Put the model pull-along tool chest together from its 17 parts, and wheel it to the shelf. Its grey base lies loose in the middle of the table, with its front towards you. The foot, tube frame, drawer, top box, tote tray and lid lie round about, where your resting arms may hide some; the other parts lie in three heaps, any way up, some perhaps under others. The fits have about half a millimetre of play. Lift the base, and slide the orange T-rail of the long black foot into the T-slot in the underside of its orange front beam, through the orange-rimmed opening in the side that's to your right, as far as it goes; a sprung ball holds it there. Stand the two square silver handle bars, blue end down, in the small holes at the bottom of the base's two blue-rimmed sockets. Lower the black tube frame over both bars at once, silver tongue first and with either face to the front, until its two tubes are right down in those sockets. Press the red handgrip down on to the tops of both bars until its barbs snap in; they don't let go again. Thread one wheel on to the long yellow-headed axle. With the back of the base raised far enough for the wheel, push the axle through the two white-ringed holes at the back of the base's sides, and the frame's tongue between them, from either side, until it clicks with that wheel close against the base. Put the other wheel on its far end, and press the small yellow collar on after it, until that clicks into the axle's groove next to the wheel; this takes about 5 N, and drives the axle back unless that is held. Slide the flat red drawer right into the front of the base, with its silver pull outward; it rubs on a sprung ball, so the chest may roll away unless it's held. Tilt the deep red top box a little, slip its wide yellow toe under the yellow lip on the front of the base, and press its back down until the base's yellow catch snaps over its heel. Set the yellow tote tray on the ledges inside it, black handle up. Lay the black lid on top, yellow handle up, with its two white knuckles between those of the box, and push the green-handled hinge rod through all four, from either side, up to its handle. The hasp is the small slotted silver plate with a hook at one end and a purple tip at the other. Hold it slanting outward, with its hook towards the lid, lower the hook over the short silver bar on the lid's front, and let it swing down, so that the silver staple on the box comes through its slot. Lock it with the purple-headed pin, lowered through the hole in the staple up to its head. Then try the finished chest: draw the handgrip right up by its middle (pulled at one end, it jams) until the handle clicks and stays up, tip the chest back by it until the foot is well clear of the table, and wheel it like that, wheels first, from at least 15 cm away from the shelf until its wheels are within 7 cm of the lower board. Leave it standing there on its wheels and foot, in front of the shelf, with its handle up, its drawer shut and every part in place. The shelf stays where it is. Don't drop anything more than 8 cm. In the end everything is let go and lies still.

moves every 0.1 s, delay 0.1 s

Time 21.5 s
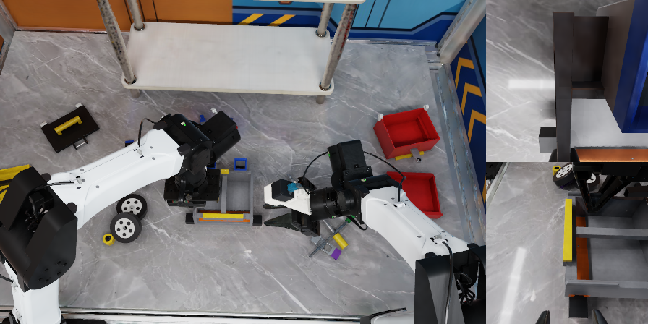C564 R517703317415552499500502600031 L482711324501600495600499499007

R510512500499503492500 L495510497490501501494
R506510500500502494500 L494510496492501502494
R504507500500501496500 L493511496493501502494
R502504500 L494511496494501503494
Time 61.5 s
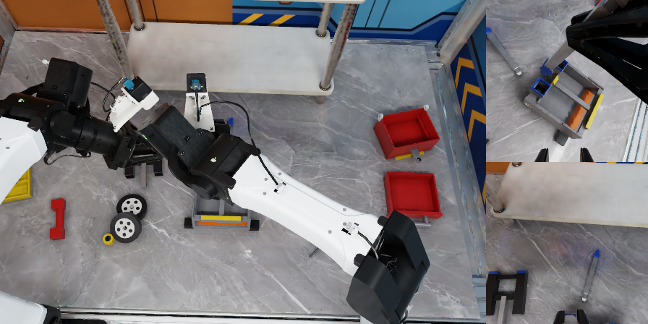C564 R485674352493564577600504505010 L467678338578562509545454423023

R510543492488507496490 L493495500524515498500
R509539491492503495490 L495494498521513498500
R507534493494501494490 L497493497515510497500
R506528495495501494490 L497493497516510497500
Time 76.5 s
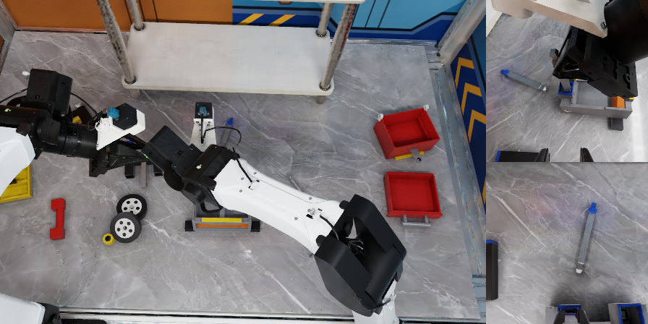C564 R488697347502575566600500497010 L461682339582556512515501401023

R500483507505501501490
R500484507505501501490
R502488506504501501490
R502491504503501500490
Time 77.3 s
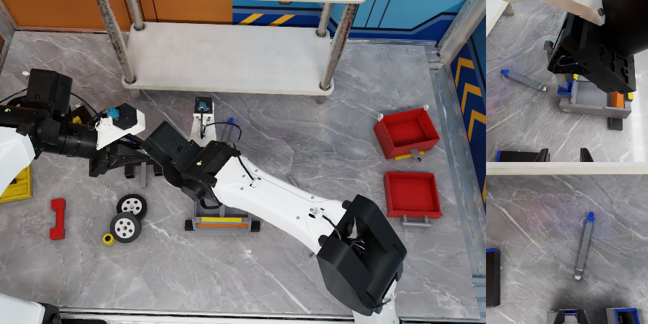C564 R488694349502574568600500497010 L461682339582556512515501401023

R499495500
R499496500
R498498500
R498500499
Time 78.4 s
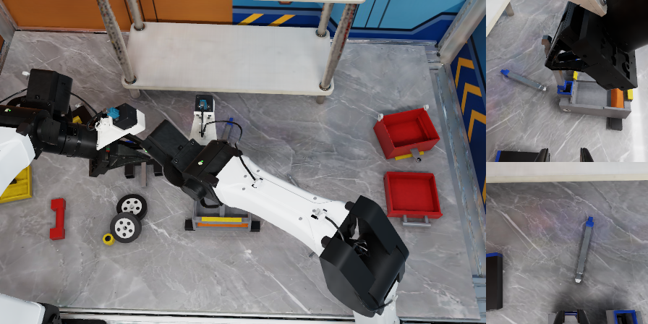C564 R488692350502572569600502496010 L461682339582556512515501401023

R500512494
R500510494
R499508495
R499508494
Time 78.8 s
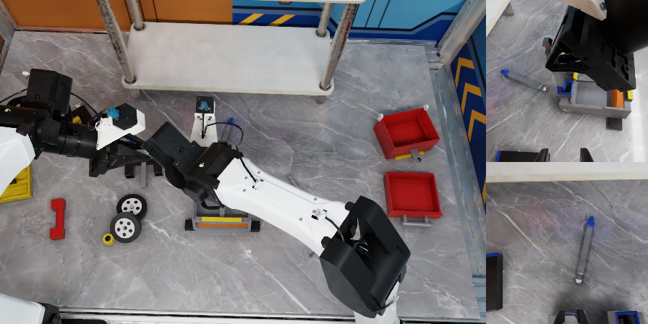C564 R488693350501572570600502496010 L461682339582556512515501401023

R499508494
R499508495
R500507495
R500506497
R500505498
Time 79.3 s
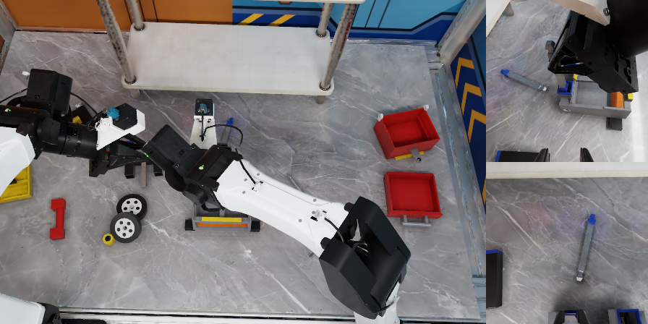C564 R488694349501572569600502497010 L461682339582556512515501401023

R500503499
hold
hold
hold
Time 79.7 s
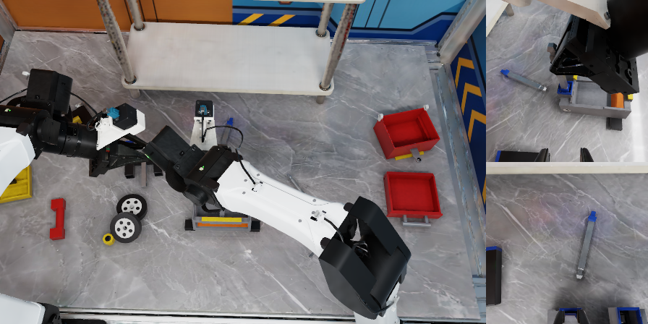C564 R488695348500573569600501498010 L461682339582556512515501401023

R500504499
R500506499
R500507498
R499507499
R499508499
R499509499
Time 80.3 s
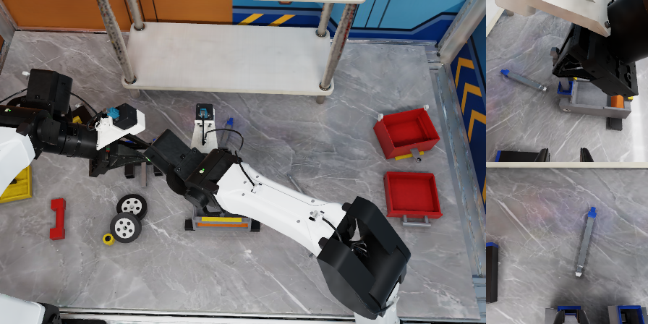C564 R488697348501573568600501498010 L461682339582556512515501401023

R499510499
R500510498499500499490
R500507499
R500505499
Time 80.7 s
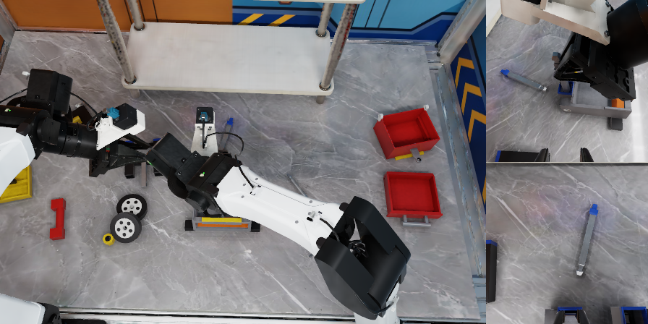C564 R488699347500573569600501498010 L461682339582556512515501401023

R500505499
R500505499
R500505499
R500505499
R500505499
R500505499
R500505499
R500505499
R500505499
R500504500
R500504500
R501502500
hold
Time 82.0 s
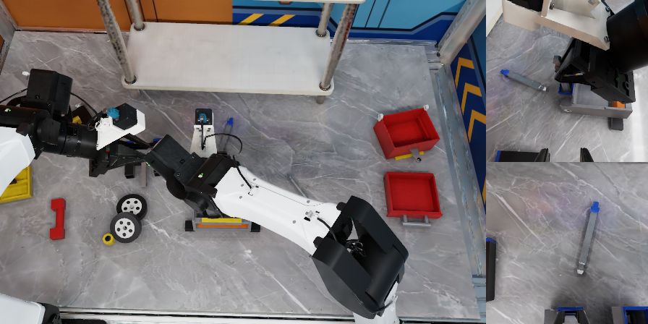C564 R488700347501573568600501499010 L461682339582556512515501401023

hold
R501500500500501500526
R501500500500501500526
R501500500500500500520
hold
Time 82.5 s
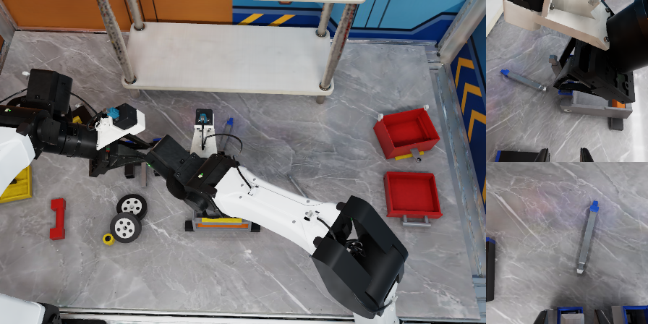C564 R488700347501573568600501498034 L461682339582556512515501401023

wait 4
R500492494
R499484487
R499470479
R500456474
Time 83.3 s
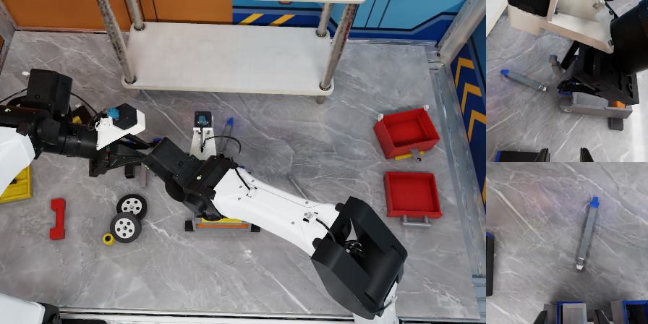C564 R488701344502574567600499499034 L461682339582556512515501401023

R504436493501503503500
R509423512500505505500
R514437529495509508500
R521462536489512509500
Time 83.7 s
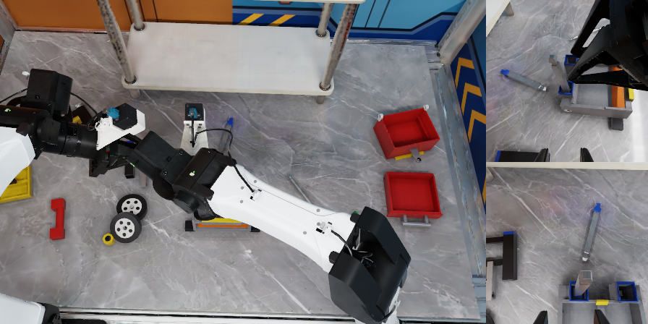C564 R485684343498574567600503499034 L461682339582556512515501401023

R522493536483512508500
R516514534480511508500
R510517521483507507500
R506520518484506506500
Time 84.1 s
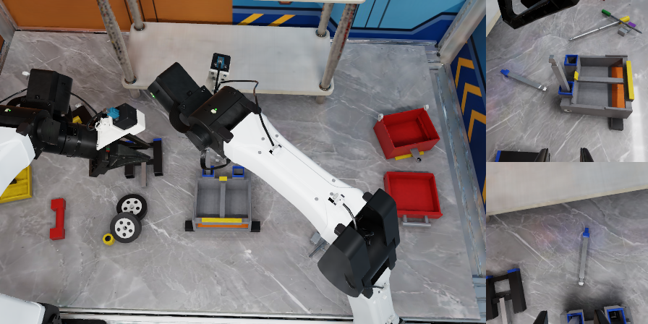C564 R491678357499581559598513484034 L461682339582556512515501401023

R505522518484506506500
R502519517487505505500
R504531511487504501500
R506537504487503497500
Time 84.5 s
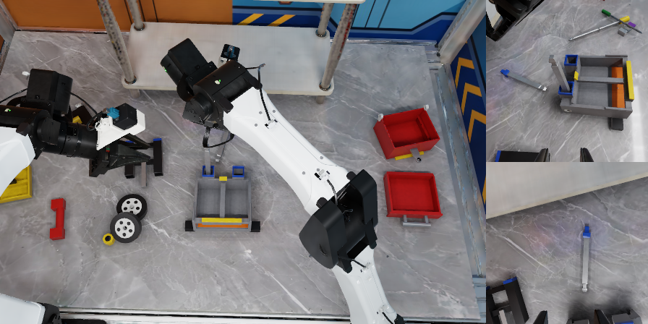C564 R493685364498588548596515476034 L461682339582556512515501401023

R503537503489502497500
R501528503492501498500
R502523502493501498500
R503517504495502499500
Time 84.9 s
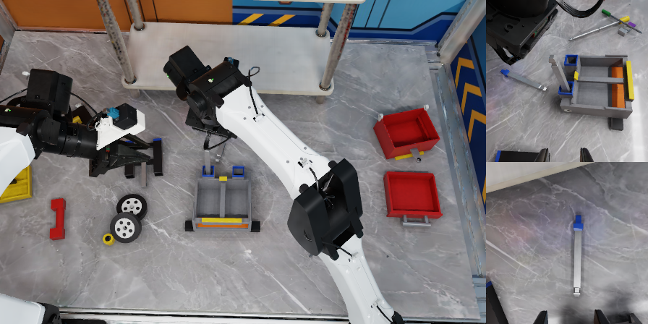C564 R493697364503593537596507474034 L461682339582556512515501401023

R503515504496502499500
R503516503496502499500
R503514503496501499500
R503511503497501500500
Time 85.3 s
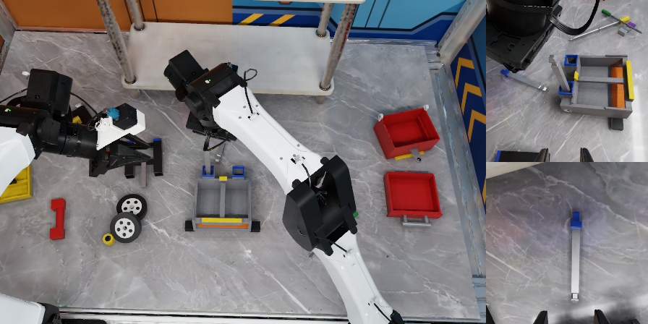C564 R493703365505594534596504474034 L461682339582556512515501401023

R503509504497501500500
R503508504497501500500
R503510504497501499500
R503511503497501499500
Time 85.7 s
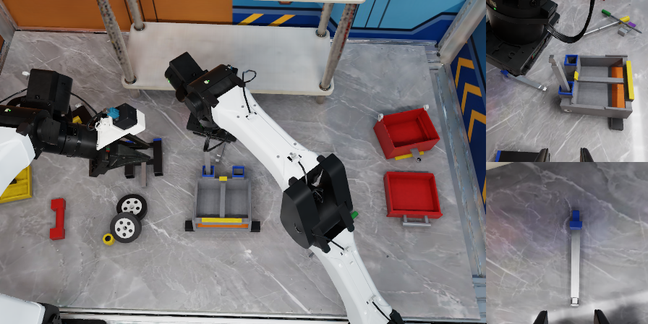C564 R493706365505595532596503473034 L461682339582556512515501401023

R503506502
R503502502
R503499502
R503499502
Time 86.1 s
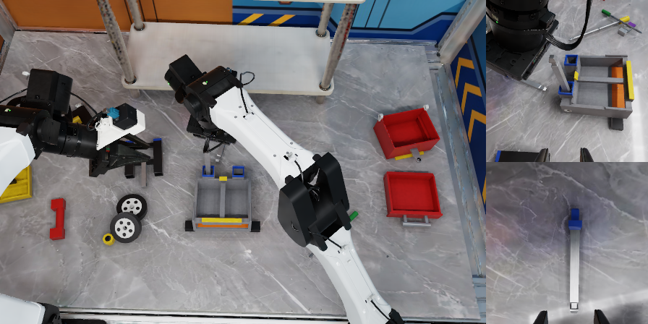C564 R493708365506595530596502473034 L461682339582556512515501401023

R503499502
R503499502
R502499502
R502500501
R501502500
R500502499
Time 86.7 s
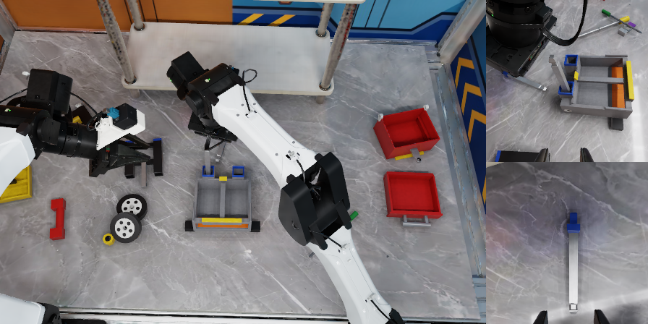C564 R494707366506595530596503472034 L461682339582556512515501401023

R500502499
hold
hold
hold
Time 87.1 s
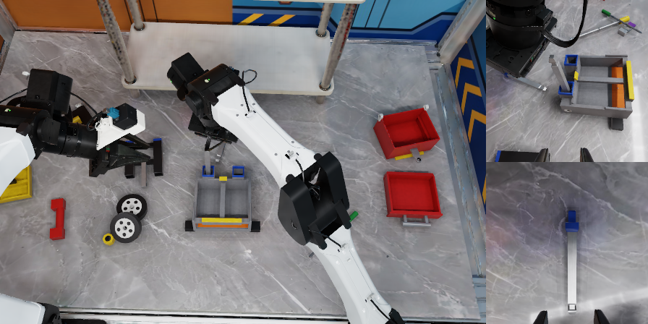C564 R494708366506595529596502472034 L461682339582556512515501401023

hold
R501512504
R502522507500500499500
R503527508
R502527509
R502525509
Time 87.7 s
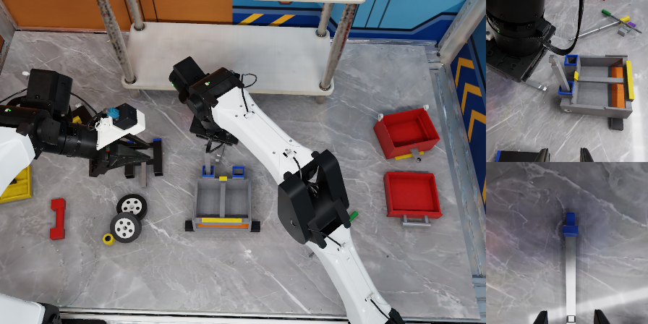C564 R495713367507596528596501472034 L461682339582556512515501401023

R501521509
R500517508
R500515506
R500514505
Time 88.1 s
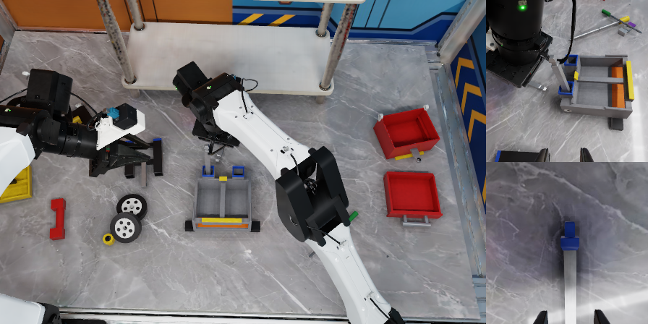C564 R495718369507596529596501471034 L461682339582556512515501401023

R501515504
R501515504
R502516504
R502514504
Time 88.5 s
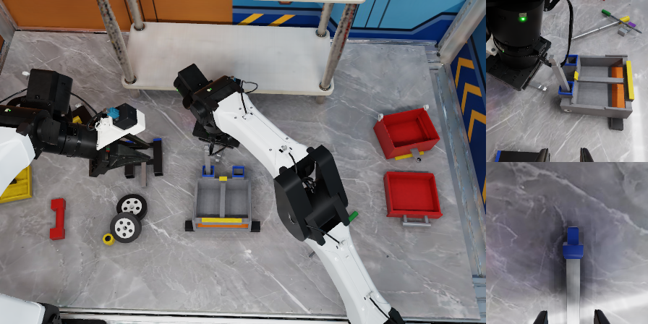C564 R495721369507595529596502472034 L461682339582556512515501401023

R502511502
R501508501
R501506501
R501505501
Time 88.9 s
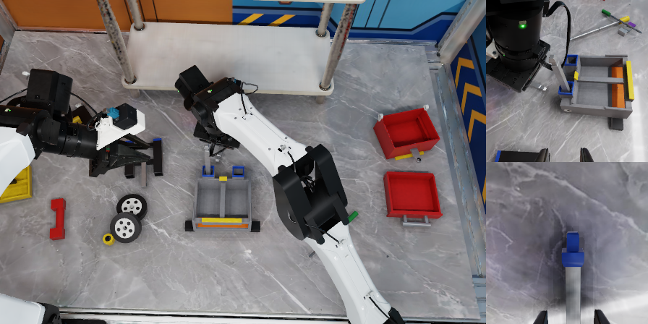C564 R495723370507595529596502472034 L461682339582556512515501401023

R501506501
R501505500
R501504500
R501503500
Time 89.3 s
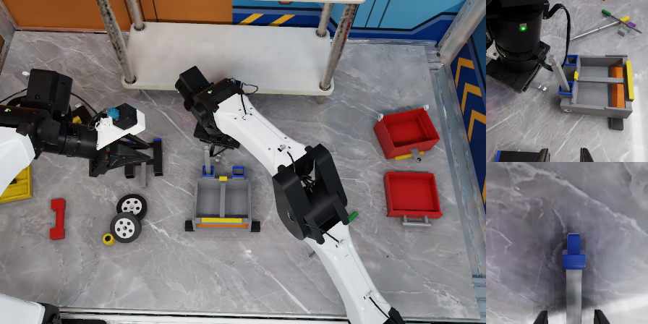C564 R495723370507595529596501472034 L461682339582556512515501401023

hold
hold
hold
R501500500500501500465
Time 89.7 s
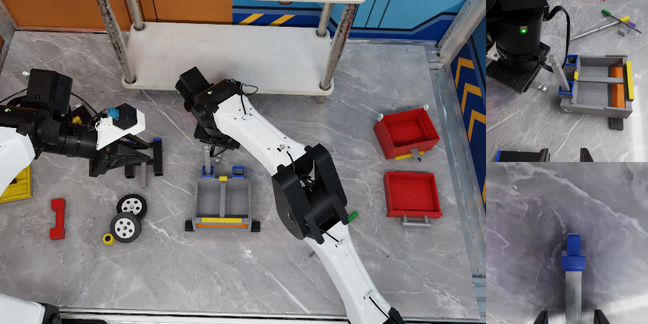C564 R495724370507595529596501472034 L461682339582556512515501401023

R501500500500501500465
R500499499500501500486
R500499499500501500491
R500499499500500500491
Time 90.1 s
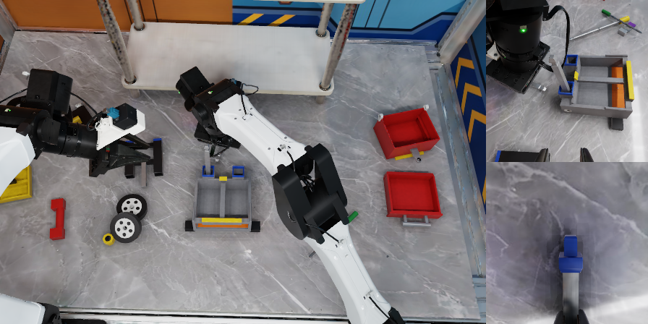C564 R496724370507595529596501472010 L461682339582556512515501401023

R500499499500500500491
R500486498 L506493493508497498531
R500472498 L511486485515494497531
R502458495501500502491 L514480481521492496516
R503448493503500503491 L516470487525492496500
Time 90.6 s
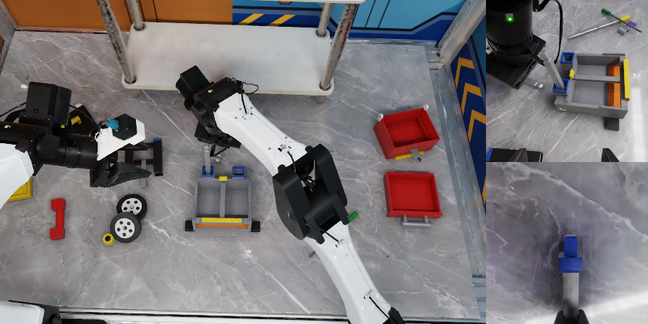C564 R496722370508595529596501472010 L462683334582555517518504402053

R505449490503500504491 L513472497523492496500
R507438488504500506491 L511477501520491496500
R507431487506500507491 L511479500519491496500
R509430486506500508491 L511478497520491496500
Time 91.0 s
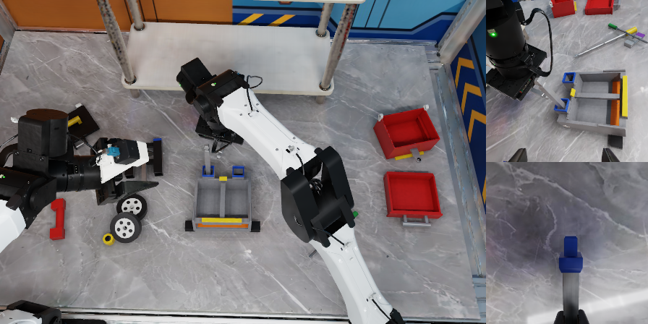C564 R497713368506596529596502472010 L466677329583547531523522405053

R507445489505500506491 L507479501517492496500
R507449489505500506491 L506478501517491496500
R508450487505500506491 L507478500518491496500
R510445484505500507491 L510477494519491496500
